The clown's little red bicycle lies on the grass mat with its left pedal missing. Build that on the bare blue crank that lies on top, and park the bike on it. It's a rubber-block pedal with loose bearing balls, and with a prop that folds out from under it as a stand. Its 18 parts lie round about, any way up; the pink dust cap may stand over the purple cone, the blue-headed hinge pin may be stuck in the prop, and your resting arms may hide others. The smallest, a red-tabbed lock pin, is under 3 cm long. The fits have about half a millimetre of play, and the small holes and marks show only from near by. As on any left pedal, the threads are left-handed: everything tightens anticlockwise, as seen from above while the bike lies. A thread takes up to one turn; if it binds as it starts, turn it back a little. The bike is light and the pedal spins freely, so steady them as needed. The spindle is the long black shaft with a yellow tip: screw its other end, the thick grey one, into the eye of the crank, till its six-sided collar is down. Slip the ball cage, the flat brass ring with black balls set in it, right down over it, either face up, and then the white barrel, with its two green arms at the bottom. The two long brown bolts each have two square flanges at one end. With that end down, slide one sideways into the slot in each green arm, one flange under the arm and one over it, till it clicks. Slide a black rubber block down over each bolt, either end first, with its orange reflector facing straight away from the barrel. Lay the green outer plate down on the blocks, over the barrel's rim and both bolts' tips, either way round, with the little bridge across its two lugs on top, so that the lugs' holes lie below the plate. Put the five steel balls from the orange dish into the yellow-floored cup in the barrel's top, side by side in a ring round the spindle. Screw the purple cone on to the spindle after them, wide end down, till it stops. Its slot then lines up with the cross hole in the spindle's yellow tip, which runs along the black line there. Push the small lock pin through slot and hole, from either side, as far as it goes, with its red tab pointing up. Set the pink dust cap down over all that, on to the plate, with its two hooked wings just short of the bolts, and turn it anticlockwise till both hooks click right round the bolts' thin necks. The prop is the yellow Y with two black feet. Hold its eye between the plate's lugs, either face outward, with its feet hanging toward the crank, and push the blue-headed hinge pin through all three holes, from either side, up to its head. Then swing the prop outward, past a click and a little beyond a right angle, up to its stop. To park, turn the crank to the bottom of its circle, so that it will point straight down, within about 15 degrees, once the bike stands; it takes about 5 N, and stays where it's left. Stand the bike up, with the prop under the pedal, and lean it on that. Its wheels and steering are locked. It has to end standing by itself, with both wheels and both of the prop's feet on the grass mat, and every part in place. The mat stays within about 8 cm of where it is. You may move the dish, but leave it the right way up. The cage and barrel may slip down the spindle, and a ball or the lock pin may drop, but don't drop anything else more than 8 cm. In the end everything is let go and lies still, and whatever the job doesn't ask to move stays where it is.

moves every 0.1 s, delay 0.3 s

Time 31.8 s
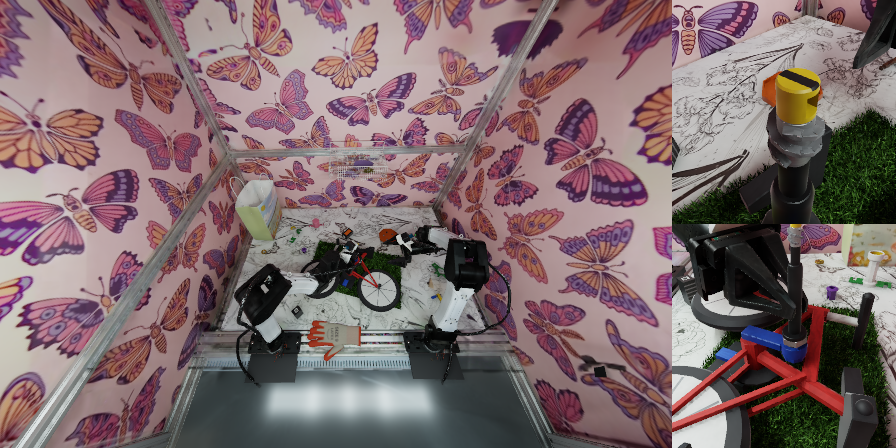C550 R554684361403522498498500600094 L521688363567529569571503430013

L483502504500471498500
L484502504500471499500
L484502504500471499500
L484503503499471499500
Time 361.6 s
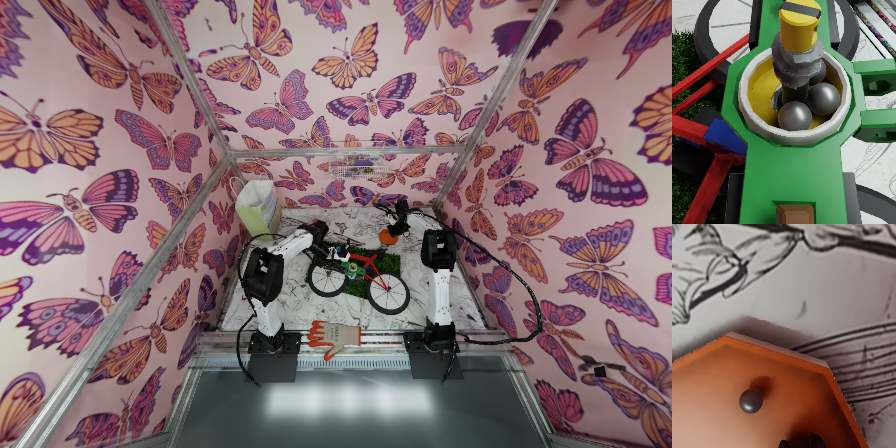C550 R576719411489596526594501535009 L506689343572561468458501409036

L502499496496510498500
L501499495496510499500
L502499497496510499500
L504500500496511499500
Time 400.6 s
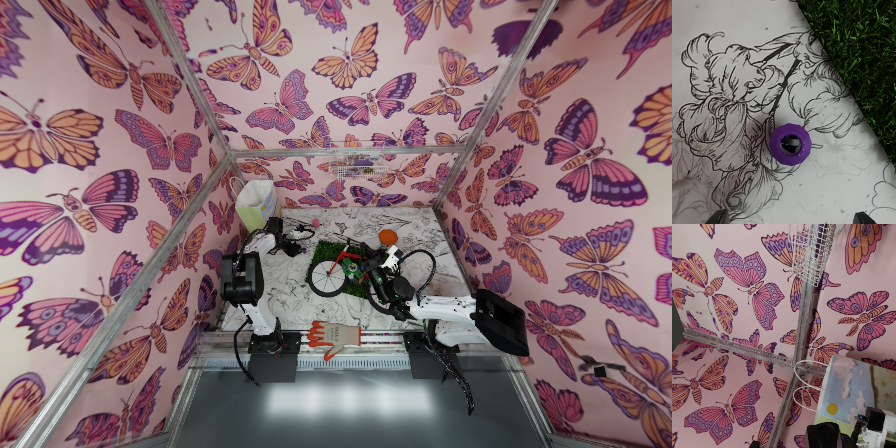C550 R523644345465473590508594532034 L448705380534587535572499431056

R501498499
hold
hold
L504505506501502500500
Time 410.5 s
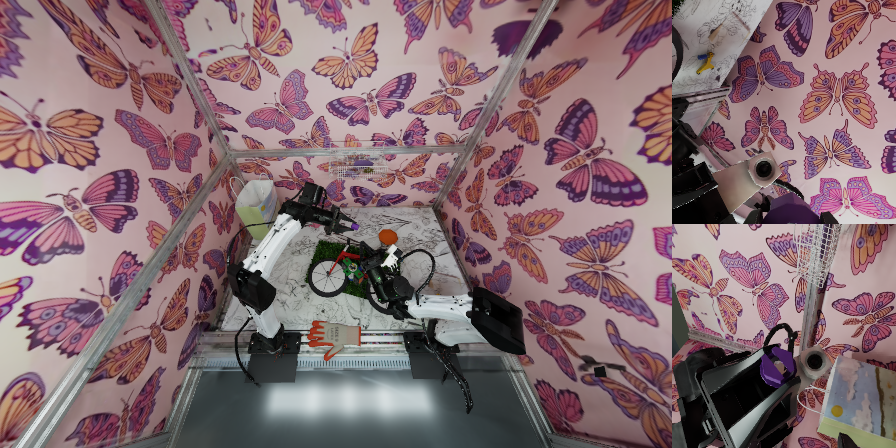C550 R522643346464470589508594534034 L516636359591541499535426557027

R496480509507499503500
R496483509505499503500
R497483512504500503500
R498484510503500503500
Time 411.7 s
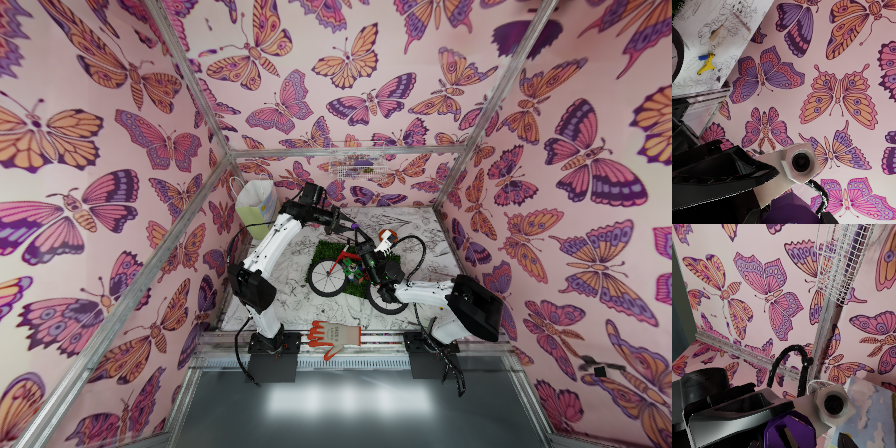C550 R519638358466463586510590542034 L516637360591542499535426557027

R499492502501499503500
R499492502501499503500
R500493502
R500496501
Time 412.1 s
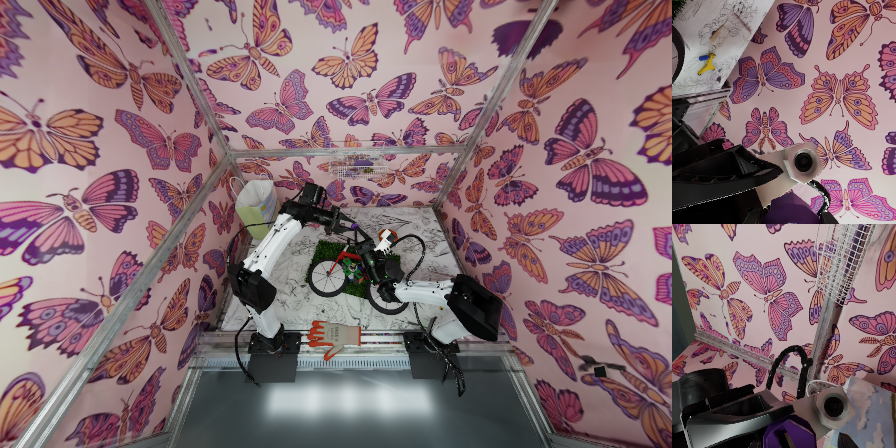C550 R519638359466463586510590542034 L516637360591542499535426557027

hold
hold
hold
R500499500500500500466
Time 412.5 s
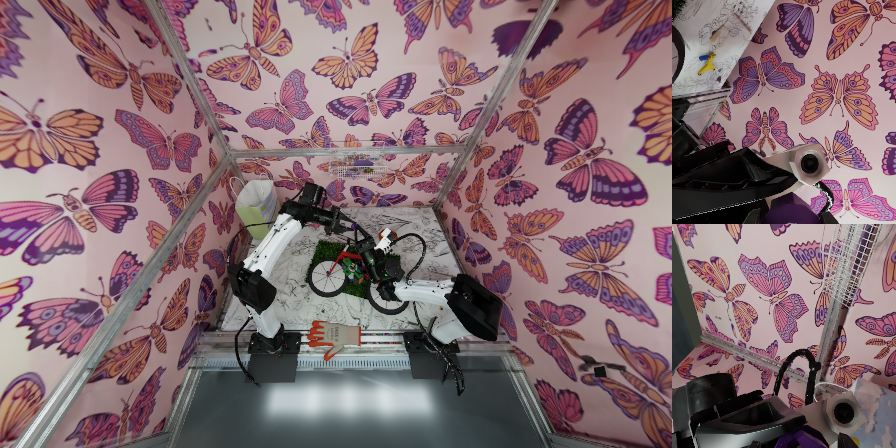C550 R518636359466462586508590543034 L516637359591542499535426557027

R500499500500500500466
R500498499501500500481
R500498499501500500481
R500498499501500500481
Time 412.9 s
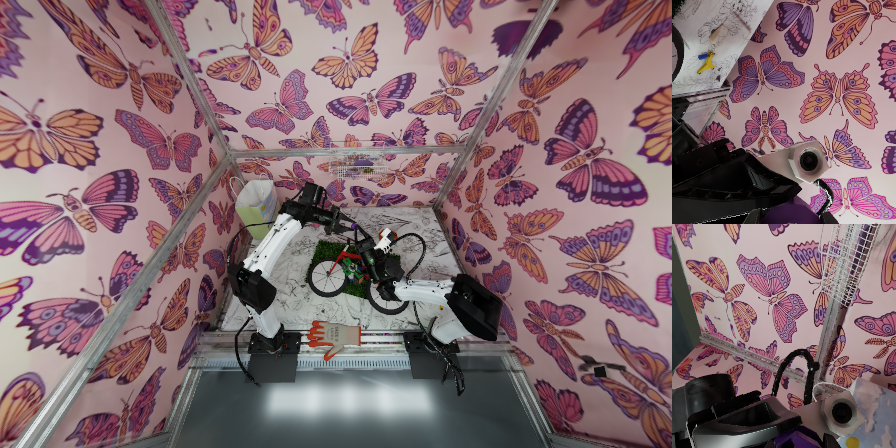C550 R518636360466462586508590543020 L516637359591542499535426557027

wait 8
L500500500500500500514
L500500499500500500513
L494499498499501500512
L489497495
L483493496
R500502501 L482490496
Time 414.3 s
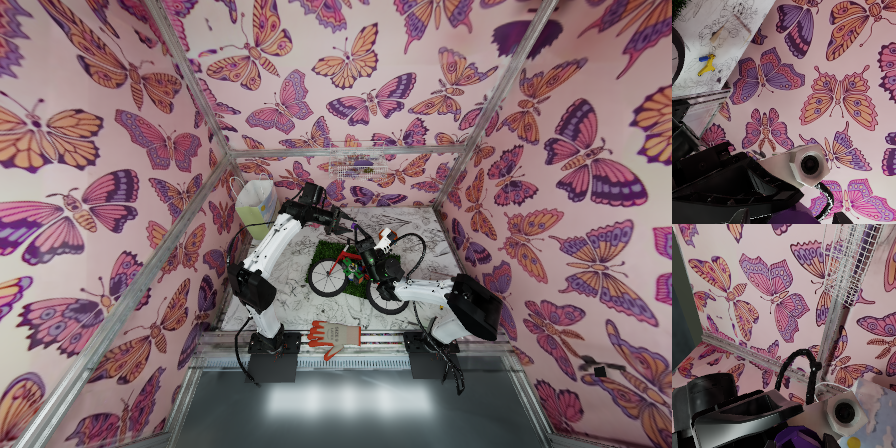C550 R518635359466461585508589544020 L516637360591542499535426557038

R500502501 L484488495499502498500
R501502501 L490491494498503498500
R501502501 L493495493497503498500
R501502501 L494495493497503498500
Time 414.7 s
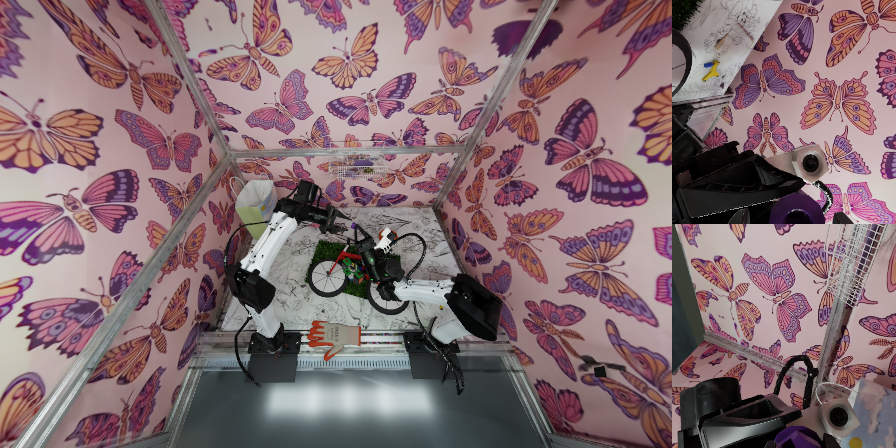C550 R518635359466461585508589544020 L511636361590544502535426557038

R500502501 L493495494497503497500
R500502501 L493493495498503497500
R500502501 L493493495498503497500
R501502501 L496494495498503497500
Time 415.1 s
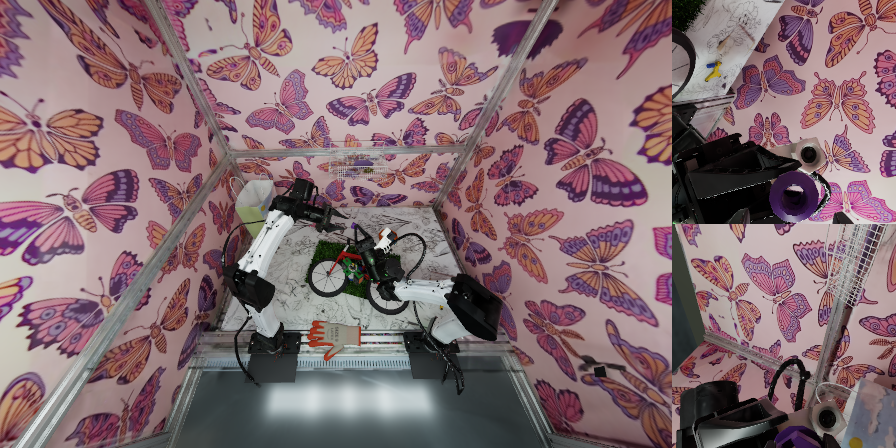C550 R518635359466461585508589544020 L508634361590545502536426557038

R501502501 L498496494497503497500
R500502501 L500497494497503496500
L501497495497503496500
L501497495498503496500
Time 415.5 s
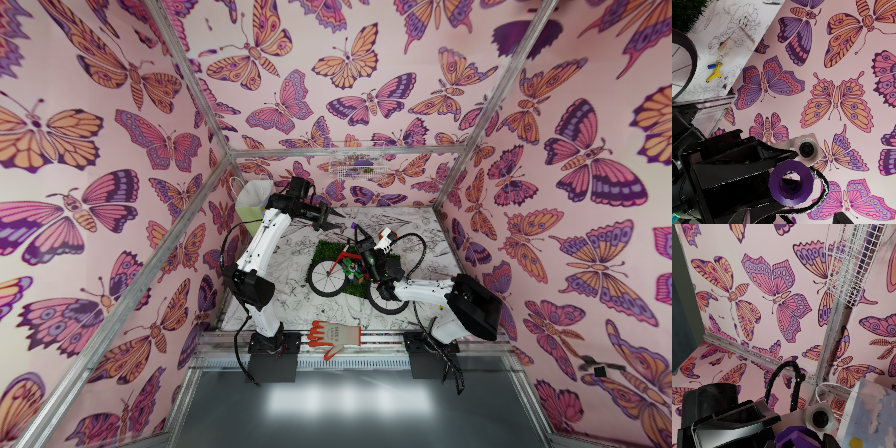C550 R518635359466461585508589544020 L505633361589545502536426557038

L501497495498503497500
L501498496498502497500
L501499497498501498500
hold
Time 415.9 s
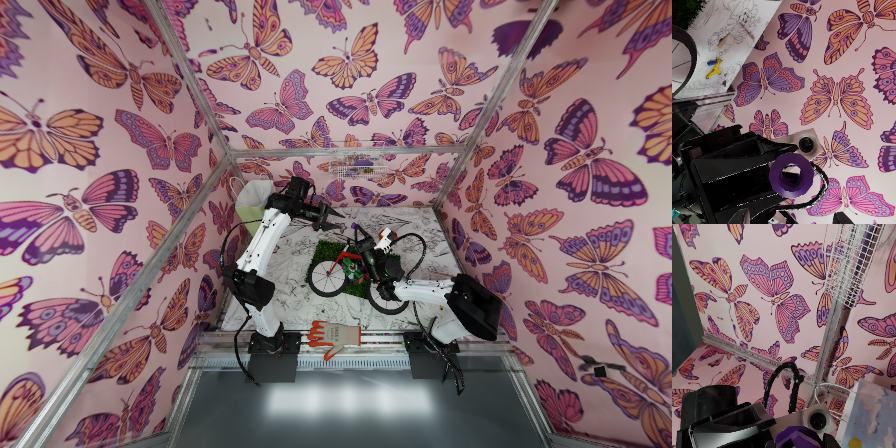C550 R518635360466461586508590544020 L505632361590544501535426557038

hold
hold
L500502500
hold
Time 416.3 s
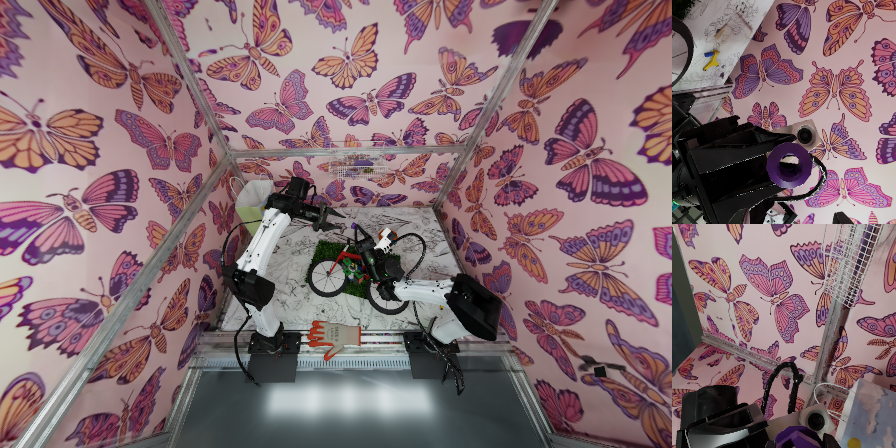C550 R518636360466461586508590544020 L506632360591542499535425557038

hold
L500498501
L500498500
hold
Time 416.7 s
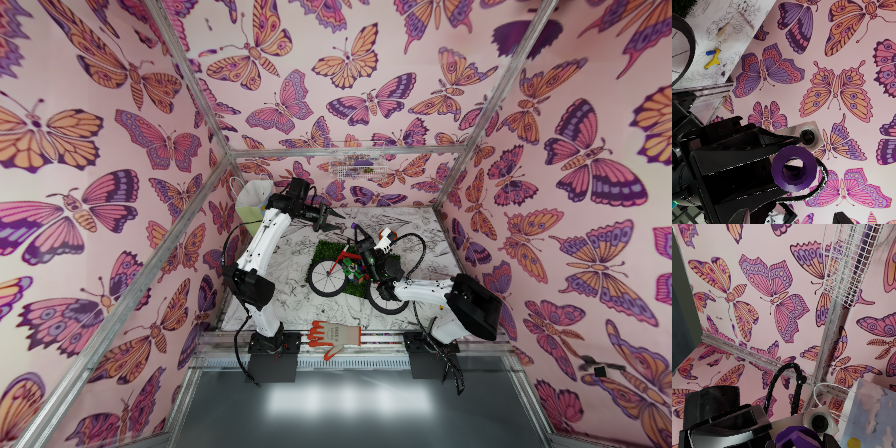C550 R518636360466461586508590544020 L506633360591542498535426558038

hold
R498510501495501493490 L499498500509503500500
R495521502491502486490 L499498500516506499500
R496524498487503480490 L497500498523509498500
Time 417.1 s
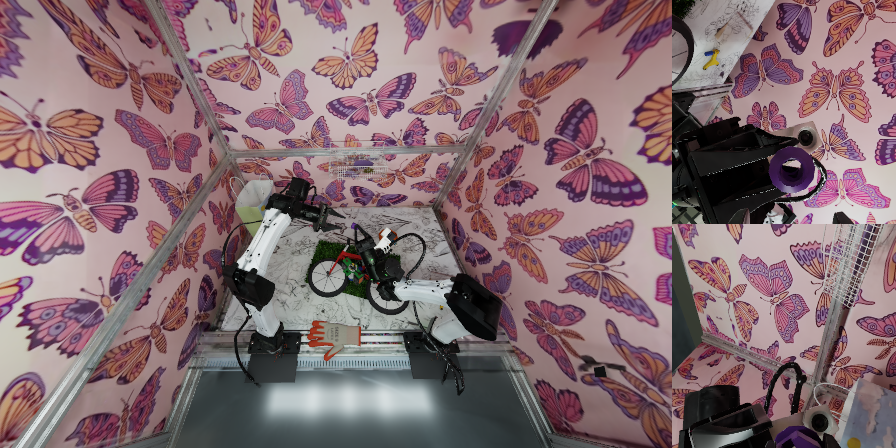C550 R518636360466461586508590544020 L506633360591541499535426558038

R500520493487504477490 L495502496527510498500
R503514487487504475490 L493501493530511497500
R505513487486504474490 L493498493531511496500
R505516487485504472490 L494498493532511496500
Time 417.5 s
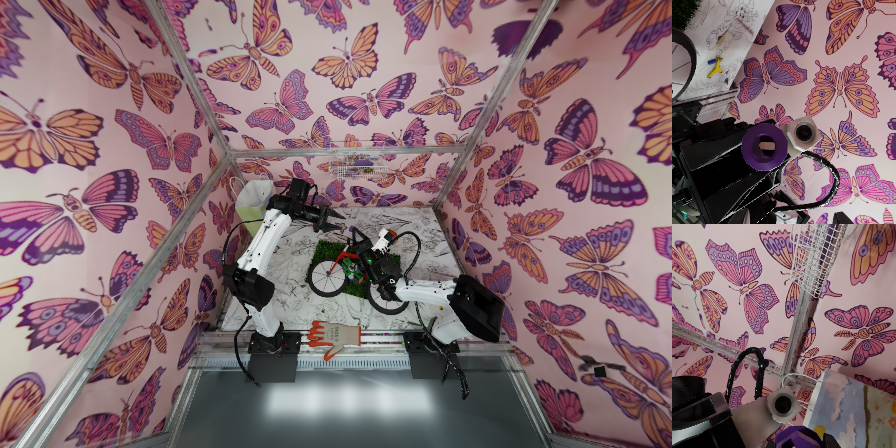C550 R517642360463474589520592534020 L505634360591541499537421548038

R506520487484505471490 L494499494532511496500
R507522486484505471490 L494500493532511497500
R509523486484505471490 L494500493532511497500
R512521486485505472490 L495501493532511497500
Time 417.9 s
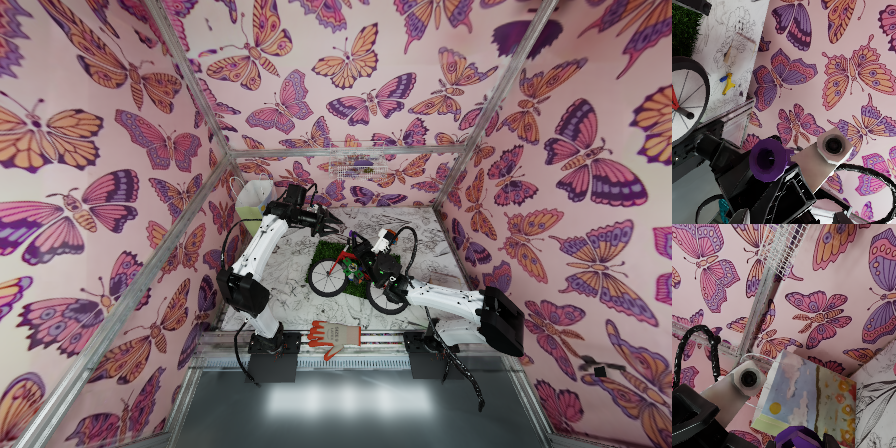C550 R517643356461494592540589522020 L503637358592540500538411525038

R514518486486505473490 L495501492532511497500
R514515486486505474490 L495502492533511497500
R515514486486505475490 L494502492533511497500
R514516486486505474490 L494502492533511497500
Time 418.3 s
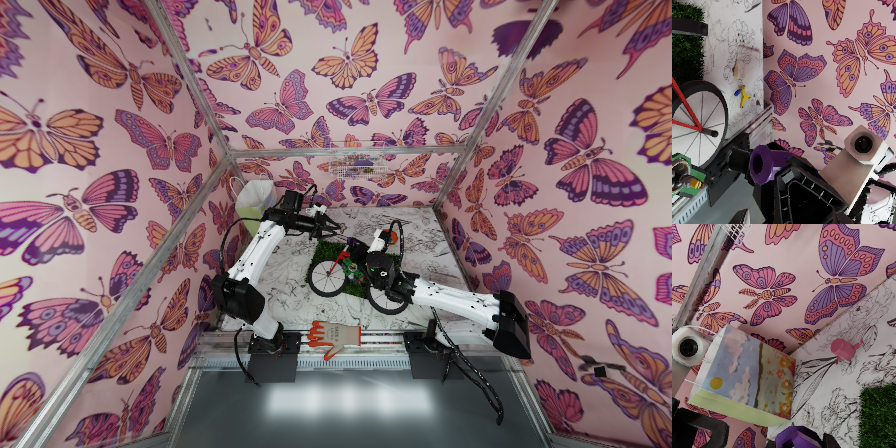C550 R516647352465518592562578509020 L501641356593538502538407499038

R514522486485505473490 L494502492533511497500
R515523485485506472490 L495503491533510497500
R516520485486506472490 L495504490533510497500
R517517485486506473490 L495504490533510498500
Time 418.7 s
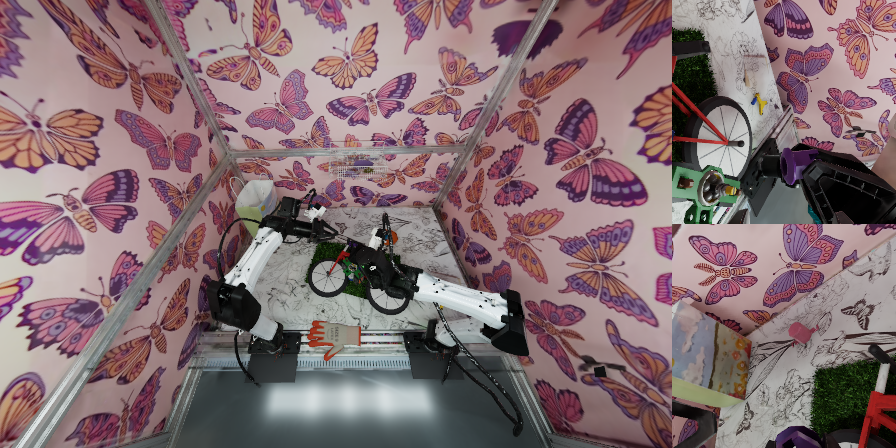C550 R516647349471534589575566500020 L499644354593536503536410475038

R518516485487506473490 L495503491533510498500
R519515485487506472490 L494504491533510498500
R520514485487505472490 L494506489533510498500
R518512486488505472490 L495506489533510498500
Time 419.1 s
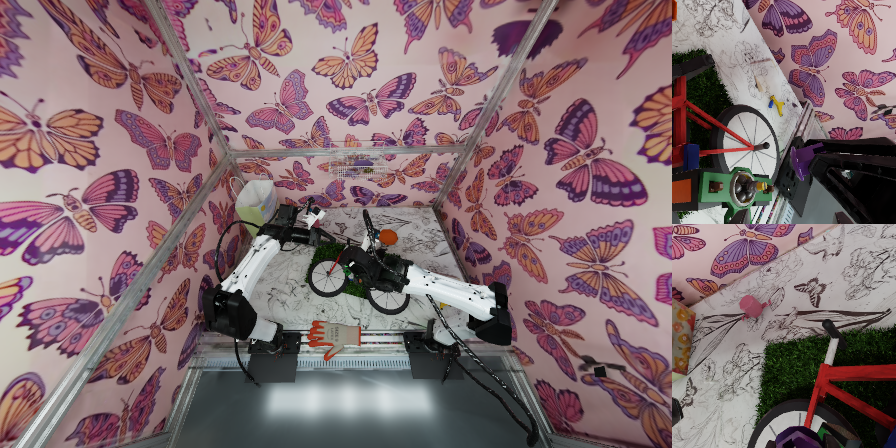C550 R515651345484555582589543489020 L497648351594534504531421447038

R515511486488505472490 L495506488533510498500
R509514488490504477490 L495506489533509498500
R506519491492503481490 L495507488533509498500
R509522493494502486490 L495509487533509498500
